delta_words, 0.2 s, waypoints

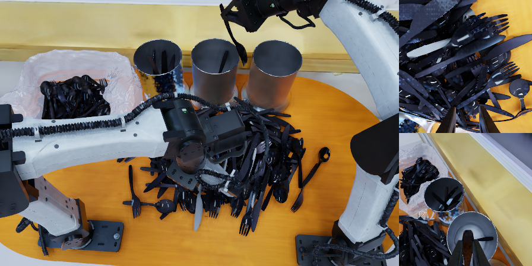R 53 403 519, -67 59 44, 55 1 83, 11. L -23 609 238, 3 99 13, -51 12 -85, 25. Camera 711, -2 87 49, 100 2 0

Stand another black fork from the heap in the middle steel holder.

R left 26 up 10 away 28 tipaway 3 cw 1 tipleft 4 close 11 L left 6 down 10 near 16 tipnear 2 cw 4 tipleft 9 open 1
